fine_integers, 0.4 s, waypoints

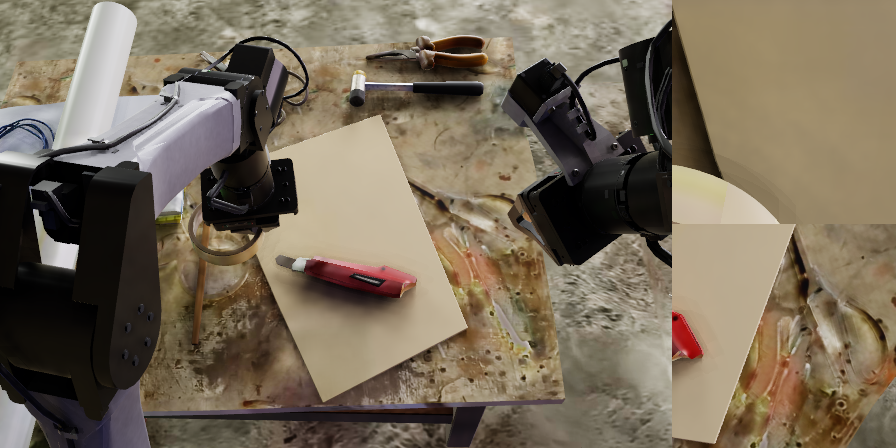R 308 -116 206, 47 36 -81, 60 -80 0, 49. L 386 175 39, 10 5 -99, 16 -99 -3, 8. Camera -19 13 720, 51 9 -86, 4 -100 -8
30773,-11637,20638,-26655,-8936,-8704,4901,38606,17471,3927,-30860,-2533,-1619,846

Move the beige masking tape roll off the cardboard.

32361,-2328,15045,-23148,-13276,-8947,4864,33623,26158,5310,-30683,-4287,-3061,0
